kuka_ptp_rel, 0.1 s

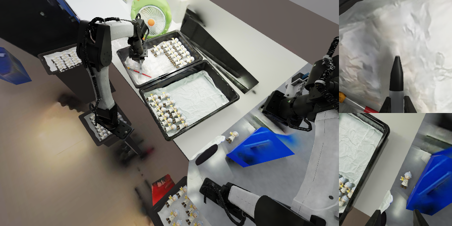R joints 8 82 98 -84 -7 8, 285 -246 285, 35 18 -92, 7 -98 -17, 37. L joints 14 112 85 -53 -4 -24, 391 421 68, 15 12 -98, 62 -78 0, 15. Camera -84 -90 721, 38 24 -90, 54 -84 0

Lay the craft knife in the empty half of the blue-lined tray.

R: PTP_REL {A1 0.43, A2 0.19, A3 0.00, A4 0.15, A5 0.12, A6 0.34}
R: GRIP(36.1)
L: PTP_REL {A1 0.04, A2 -0.94, A3 2.67, A4 -3.14, A5 2.77, A6 1.40}
L: GRIP(0.0)
